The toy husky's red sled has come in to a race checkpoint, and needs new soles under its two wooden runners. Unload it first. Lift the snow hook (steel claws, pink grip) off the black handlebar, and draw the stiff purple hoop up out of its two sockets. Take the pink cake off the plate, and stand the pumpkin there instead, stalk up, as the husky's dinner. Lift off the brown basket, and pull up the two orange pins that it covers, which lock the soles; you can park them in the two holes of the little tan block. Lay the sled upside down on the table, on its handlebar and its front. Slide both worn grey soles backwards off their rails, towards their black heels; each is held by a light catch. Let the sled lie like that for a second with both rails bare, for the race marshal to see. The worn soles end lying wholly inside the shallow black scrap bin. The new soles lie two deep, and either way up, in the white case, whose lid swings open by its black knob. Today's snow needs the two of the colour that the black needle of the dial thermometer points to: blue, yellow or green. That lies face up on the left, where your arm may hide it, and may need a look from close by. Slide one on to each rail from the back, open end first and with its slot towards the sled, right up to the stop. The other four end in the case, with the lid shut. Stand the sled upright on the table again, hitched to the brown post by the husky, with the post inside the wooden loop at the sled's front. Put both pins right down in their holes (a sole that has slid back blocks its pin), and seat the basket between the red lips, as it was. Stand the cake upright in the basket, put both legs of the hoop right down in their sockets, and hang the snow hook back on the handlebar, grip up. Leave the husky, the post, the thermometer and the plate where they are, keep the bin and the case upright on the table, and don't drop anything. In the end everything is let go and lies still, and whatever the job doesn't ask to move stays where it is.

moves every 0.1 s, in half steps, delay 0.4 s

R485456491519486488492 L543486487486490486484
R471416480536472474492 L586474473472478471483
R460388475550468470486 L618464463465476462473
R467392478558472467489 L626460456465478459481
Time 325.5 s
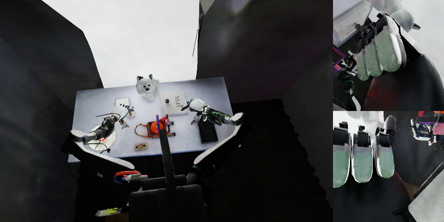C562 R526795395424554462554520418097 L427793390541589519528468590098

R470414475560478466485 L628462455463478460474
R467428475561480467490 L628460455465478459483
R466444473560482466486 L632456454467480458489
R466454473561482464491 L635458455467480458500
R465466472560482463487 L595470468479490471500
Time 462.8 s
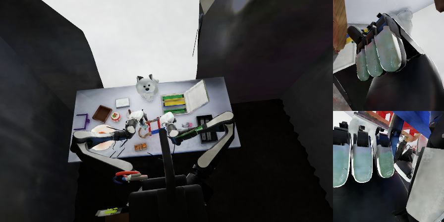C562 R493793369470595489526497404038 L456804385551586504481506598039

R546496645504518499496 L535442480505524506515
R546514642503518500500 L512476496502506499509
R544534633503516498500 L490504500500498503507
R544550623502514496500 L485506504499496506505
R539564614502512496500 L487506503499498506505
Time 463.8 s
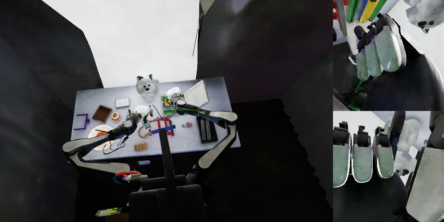C562 R502792418461592491516497401038 L464779377538592496512500599068

R518494516505504491500 L488506501
R518488514507504492500 L488506501
R521488514505506493500 L488506501
R527488515504506492500 L490506500
R528488516505506491500 L488506501
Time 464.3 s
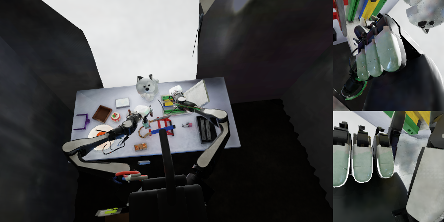C562 R505807430461591490513495401038 L464779377538592496512500599069

R525488516507506492500 L488506501
R525488516507506492500 L488506501
R527490515507506492500 L488506501
R527490515505506493500 L490506503
R528490516504506492500 L490506503
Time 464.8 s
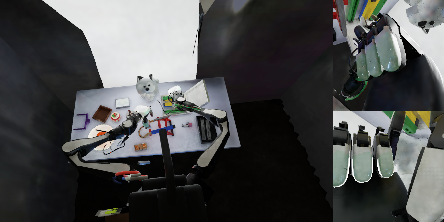C562 R504807430461591489514494401038 L464779377538592496512500599069

R528488516505506491500 L491504502
R527488515507506492500 L491504502
R527488515507506492500 L491504502
R528490516505506491500 L491504502
R528490516505506491500 L491504502
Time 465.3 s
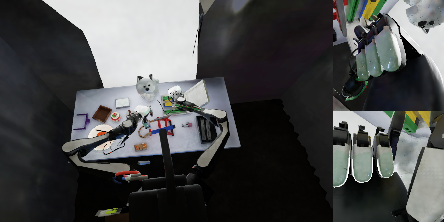C562 R503807430461591489514495401038 L464779377538592496512500599069

R527490515505506493500 L494504502
R527490515505506493500 L497502500
R530488515505506491500
R528488513505506491500
R527490515507506492500
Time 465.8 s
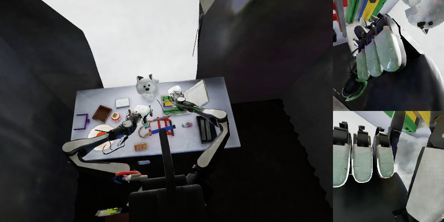C562 R503807430461591490515495401038 L463780378537593496512500599069

R528490516505506493500
R528490516505506491500
R528488516505506491500
R527488515505506491500
R527490515505506493500
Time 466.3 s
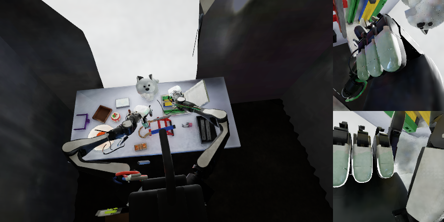C562 R503807430460591490514495401038 L463780378537593496512500599069

R527488515505506493500
R529500518507508489500
R528510519509508488500
R526512517509508488500
R527508515506506488500
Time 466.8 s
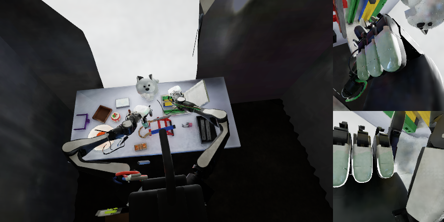C562 R503807430461591489515495401038 L463780378537593496511500599069

R526502517506506488500
R529502520507508489500
R529506520507508489500
R529506518509508488500
R526504517509508488500
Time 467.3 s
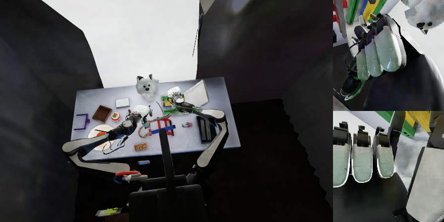C562 R503810430461592491514496401038 L463780378537593496511500599069

R526498517507506489500
R526492517507506492500
R528488516507506492500
R529488518505506491500
R528488516505506491500
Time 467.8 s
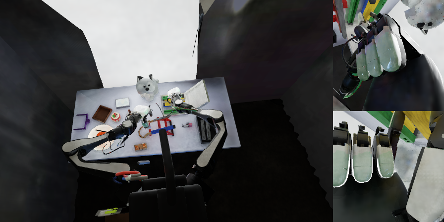C562 R503813431463593492512497401038 L463780378537593496511500599069

R529488518507506492500
R528488516507506492500
R526488517507506492500
R528488516507506492500
R528488516507506492500
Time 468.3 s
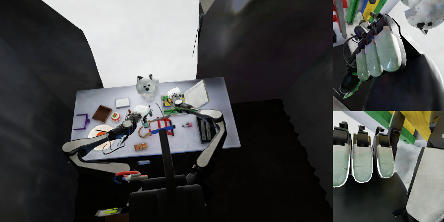C562 R503814431464593492512496401038 L463780378537593496511500599069

R528488516507506492500
R528488516507506492500
R528488516507506492500
R529488518505506491463
R529488518505506491463
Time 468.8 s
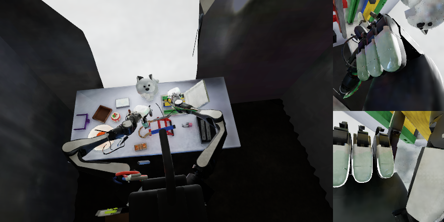C562 R503813432464593493512497401038 L463780378537593496511500599069

R528488516507506492477
R528488516507506492485
R528486516507506492485
R528488516507506492485
R526488517507506492490
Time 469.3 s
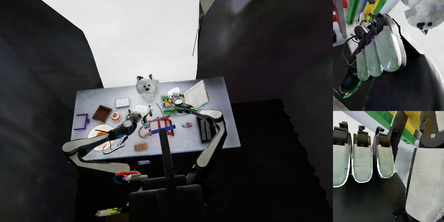C562 R503814431464593492512497401020 L463780378537593496511500599069

R528488516507506492490
R529454510505506491490
R529422505505506491490
R531432481506508495490
R537458466508508497490
R544486455507506492490
R543492474505506491490
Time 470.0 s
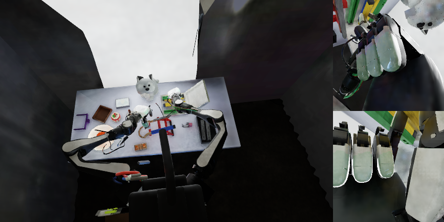C562 R503811430465593491513496401020 L463780378537593496511500599069

R540498489507504489490
R535504496508506491490
R536506497508506491490
R531500504507504492490
R528498513508504491490
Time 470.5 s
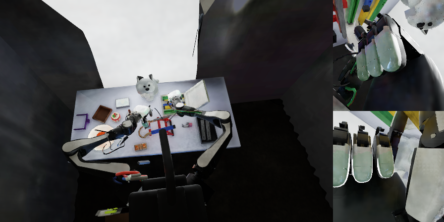C562 R503806420463593491514496401020 L463780378537593496511500599069

R529500518508506491490
R526504517508506491490
R524504517507506492490
R523504520507506492490
R525502521508506494490
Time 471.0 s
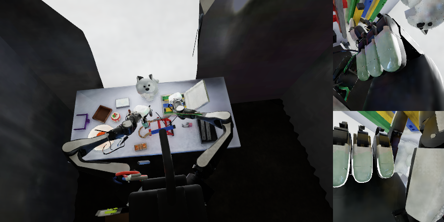C562 R505809418464593492514497401020 L463780378537593496511500599069

R525496519509506493490
R525490519508504491490
R523486520507504492515
R523486520508506494515
R523486520508506494511
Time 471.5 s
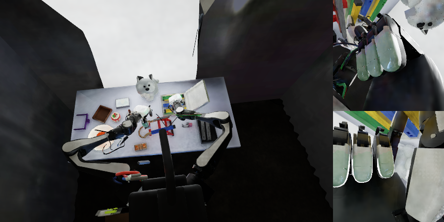C562 R505813417463593492513496401020 L463780378537593496511500599069

R525486519508506491506
R525486519509506493505
R525486519508506494505
R525486519507504492505
R525486519507506492500
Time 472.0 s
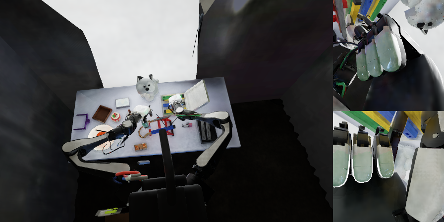C562 R505813417464593492513496401023 L463780378537593496511500599069

R523486520508506494500
R523486520508506494500
R525486519509506493500
R525484519509506493500
R525486519507504492500
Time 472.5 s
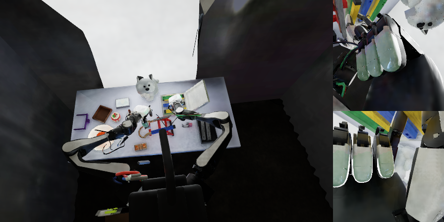C562 R505814417464593492513496401024 L463780378537593496511500599069

R526486520507506492500
R523486520508506494500
R523486520508506494500
R525486519509506493500
R525486519509506493500
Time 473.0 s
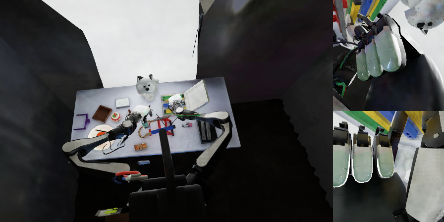C562 R505813417464593492514496401024 L463780378537593496511500599069

R525486519507506492500
R526486520507506492500
R525486519508506494500
R525486519509506493500
R525486519508506491500
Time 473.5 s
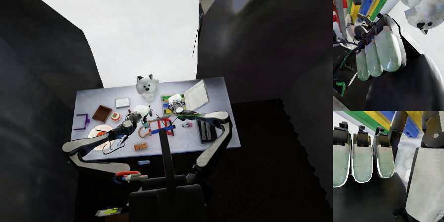C562 R505813417464593492513497401024 L463780378537593496511500599069

R525486519507506492500
R523486520508506494500
R523486520508504494500
R523486520508504494500
R525486519508506494500
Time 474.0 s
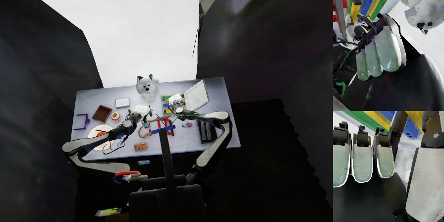C562 R505813417464593492513497401024 L463780378537593496511500599069

R525486519508506491500
R525486519508506491500
R523484520508506494500
R523486520508506494500
R525486519508506494500
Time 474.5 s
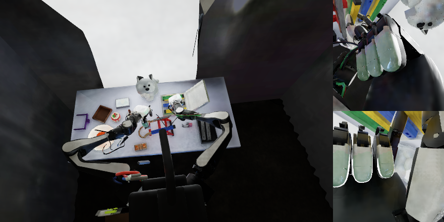C562 R505813417463593492513496401024 L463780378537593496511500599069

R526450517507506492500
R526414517507506492500
R543426548508508497500
R564458577509508498500
R591494599506510498500
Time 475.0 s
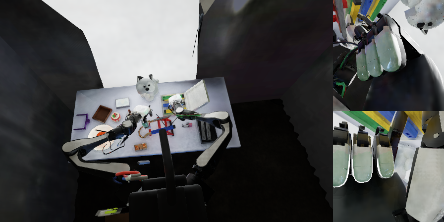C562 R505813417464593491514496401024 L463780378537593496511500599069

R602506613506510498500
R580502579506510495500
R552496543507510492500
R525492516505504491500
R517492509504502492500
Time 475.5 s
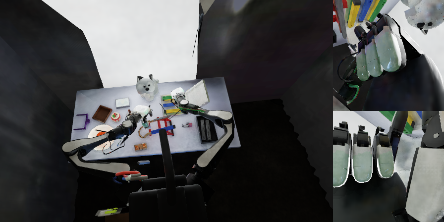C562 R510805427461592491515496401024 L463780378537593496511500599069

R521492511505504493500
R526490513505506493500
R528490513505506491500
R528490513505506491500
R528490513505506491500
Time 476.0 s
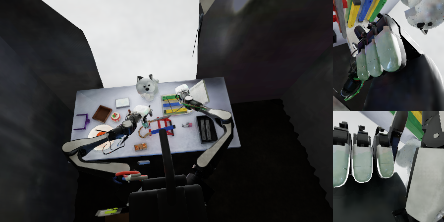C562 R516806434461592492513497401024 L463780378537593496511500599069

R528490513505506491500
R528490513507506492500
R527488515507506492500
R528490513505506491500
R527490512504506492500
R528490513504506492500
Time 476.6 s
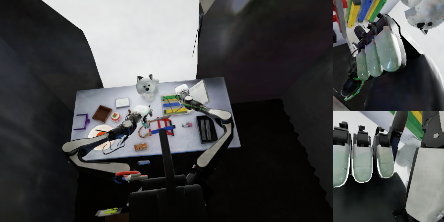C562 R516806434460592492513497401024 L463780378537593496511500599069

R530488515505506491500
R528488513507506492500
R527490515507506492500
R530490515505506491500
R528490513505506491500
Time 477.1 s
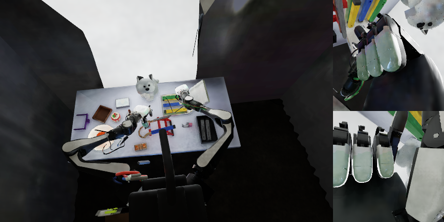C562 R516807434461592492513497401024 L463780378537593496511500599069

R528488513507506492500
R527488515507506492500
R528490513505506491500
R528490513505506491500
R528490513504506492500
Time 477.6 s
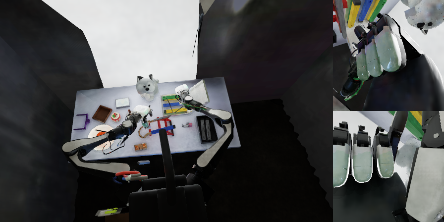C562 R516807434460592492513497401024 L463780378537593496511500599069

R521508514505506491500
R510528513507506492500
R503542508505504491500
R501546507505504491500
R507524512505504491474
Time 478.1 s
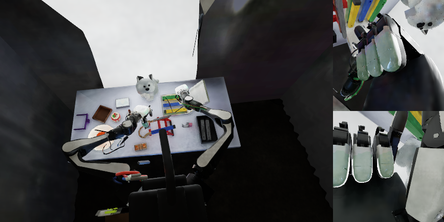C562 R515807434460591492513497401024 L463780378537593496511500599069

R517504515507504489474
R523496513505506491484
R526494513505504491489
R524494511505504491489
R526494513507506492489
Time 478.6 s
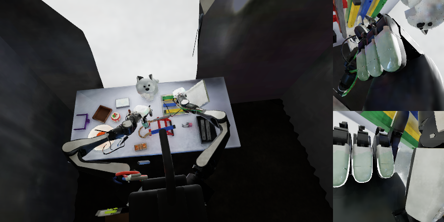C562 R511815433460591492513497401017 L463780378537593496511500599069

R526494513507506492490
R526494513505504491490
R526452510505504491490
R527410509504506492490
R539398497504508492494
R552404492508510491500
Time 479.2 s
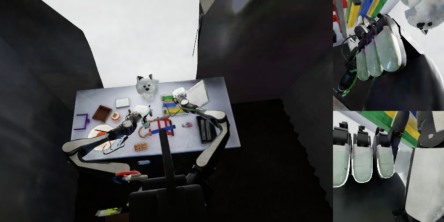C562 R511816433460591493513498401016 L463780378537593496511500599069

R569428474507510487500
R580444462506508482500
R579450461506506482500
R579448461506506482500
R579448461508508481500
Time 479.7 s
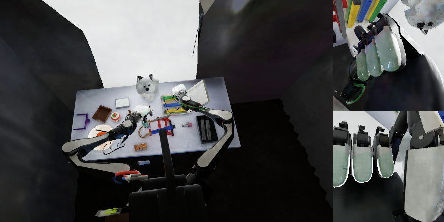C562 R512801429463593492515497401000 L463780378537593496511500599069

R577448459506508482500
R576448458506506482500
R576448455506508482500
R576450455506508482500
R570456460506508482500
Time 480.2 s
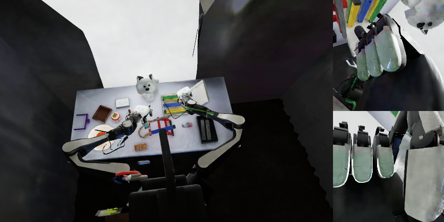C562 R523792417473596492516497401000 L463780378537593496511500599069

R562460466506508485500
R555466472506508485500
R548472477506508488500
R543476484504508489500
R529484492503508490500
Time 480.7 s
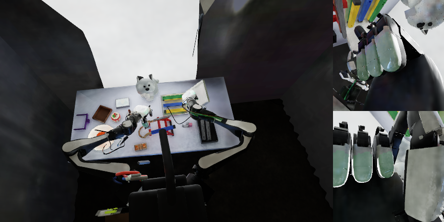C562 R531784406481598493518497402000 L463780378537593496511500599069

R518490501504508492500
R511494501505506493500
R507494502504506492500
R508494501504506492500
R508496501504506492500
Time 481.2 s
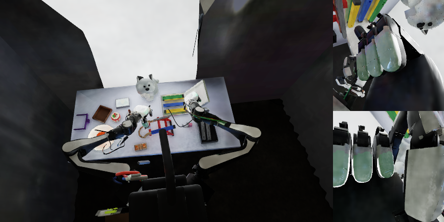C562 R536780400485599494517497401000 L463780378537593496511500599069

R512494503504506492500
R518494504504506492500
R522492505504506492500
R526492507504506492500
R526492507504506492500
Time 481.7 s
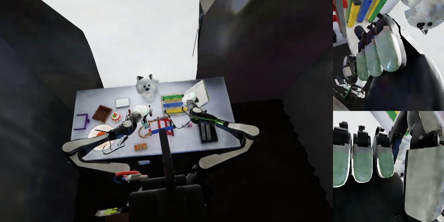C562 R532781400484599495517497401000 L463780378537593496511500599069

R526490507504506492500
R526490507504506492500
R526492507504506492500
R528492506504508492500
R526490507504508492500
R526490507505506493500
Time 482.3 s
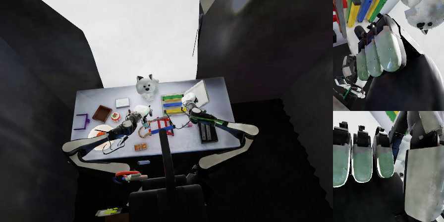C562 R531781399485599494517497402000 L463780378537593496511500599069

R526492507505506493500
R528492506504508492500
R528492506504508492500
R526490507504506492500
R511516543504508499514
R497544577503510508511
R488562598502508506520
R485564601502508506517
R478564601503506508524
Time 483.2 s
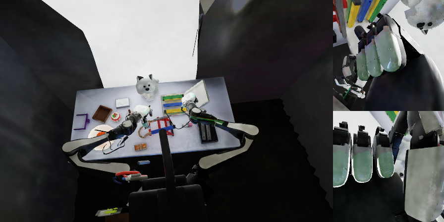C562 R531781400483598494517497401000 L463780378537593496511500599069

R477566600502506509519
R478566601501506507515
R479566603503506508510
R491540569504506502508
R506516533504502492506
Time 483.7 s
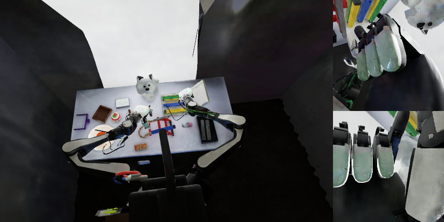C562 R524795417470595494513498401015 L463780378537593496511500599069

R514496514505504491505
R520490512505504493505
R527488515507506492500
R528488516507506492500
R530488515505506491500
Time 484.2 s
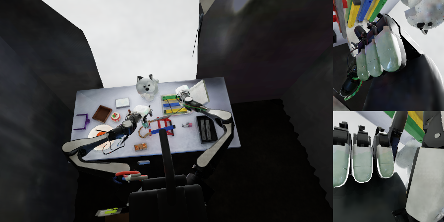C562 R516808433461592492512497401026 L463780378537593496511500599069

R530490515505506491500
R528488516507506492500
R528488516507506492500
R530488515505506491500
R530490515505506491500
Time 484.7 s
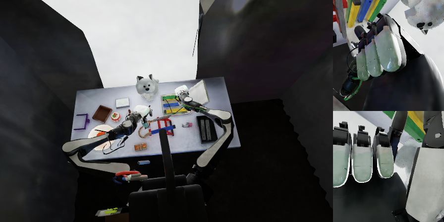C562 R515808433461592492513497401027 L463780378537593496511500599069

R530488515505506493500
R530488515507508492500
R528488516507508492500
R530488515505506491500
R530490515505506491500
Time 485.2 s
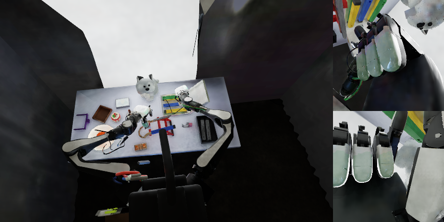C562 R515808433461592492513497401027 L463780378537593496511500599069

R530488515507506492500
R528488516507506492500
R530488515505506491500
R530490515505506491500
R527488515507506492500
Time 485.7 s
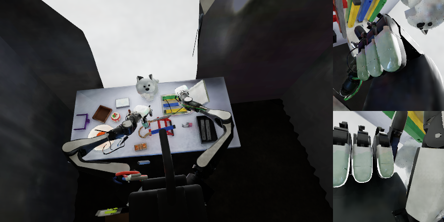C562 R515808433460591492513497401027 L463780378537593496511500599070

R527488515507506492500
R530488515505506491500
R530490515505506491500
R528490513505506493500
R528488513507506492500
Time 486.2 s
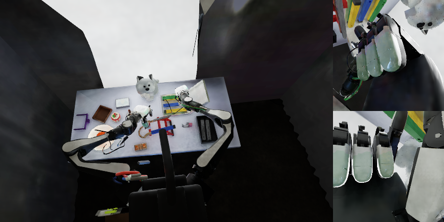C562 R515808433460591492513497401027 L463780378537593496511500599070

R530488515505506491500
R531488516505506491500
R528488516507508492500
R527488515507506492500
R530490515505506491500
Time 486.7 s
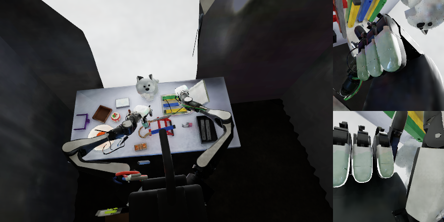C562 R515808433460591492513497401027 L463780378537593496511500599070

R530488515505506491500
R527488515507506492500
R528488516507506492500
R530488515505506491500
R530488515505506491500
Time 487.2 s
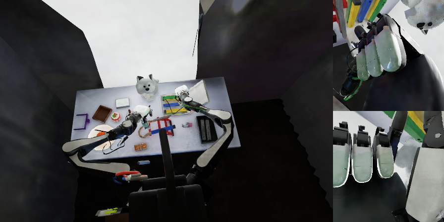C562 R515808433461592492513497401027 L463780378537593496511500599070

R527488515505506493500
R528490513505506493500
R530490515507506492500
R528488516505506491500
R530488515505506491500
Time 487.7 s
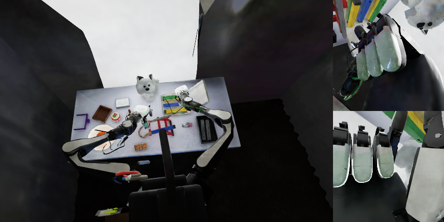C562 R515808433461592492513497401027 L463780378537593496511500599070

R527488515507508492500
R530488515507508492500
R530488515505506491500
R530488515505506491500
R527488515507506492500
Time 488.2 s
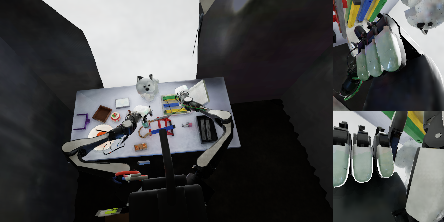C562 R515808432460591492513496401027 L463780378537593496511500599070

R528488516507506492500
R530488515505506491500
R530488515505506491500
R527490515505506493500
R527490515507506492500
